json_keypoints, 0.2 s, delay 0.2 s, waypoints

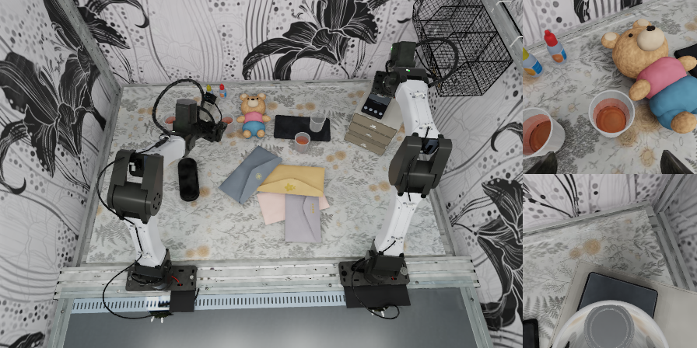R 554 -397 196, 60 -18 -78, -28 -96 1, 49. L 496 163 110, 70 -41 -59, -50 -86 1, 76. Camera -166 21 995, 46 -1 -89, -3 -100 0
{"right": {"points": [481.5, -375.4, 289.6, 563.7, -363.7, 196.2, 544.4, -430.4, 196.6]}, "left": {"points": [412.4, 212.4, 180.5, 472.0, 121.9, 110.1, 520.0, 204.5, 109.4]}}

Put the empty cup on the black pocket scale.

{"right": {"points": [478.0, -375.9, 290.4, 564.2, -348.8, 197.0, 537.0, -445.0, 197.5]}, "left": {"points": [411.9, 211.9, 180.9, 471.6, 121.5, 110.5, 519.6, 204.4, 110.0]}}
